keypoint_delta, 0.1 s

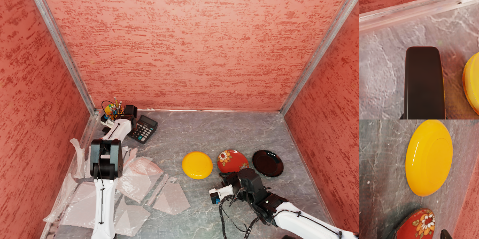R 197 785 342, -41 64 65, -30 -77 57, 40. L -337 841 616, -65 71 27, 34 -5 94, 28. Camera 870, 1 76 65, 100 -2 0

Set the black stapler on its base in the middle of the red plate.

R523490487514509495537508515 L522430478496495497505495527
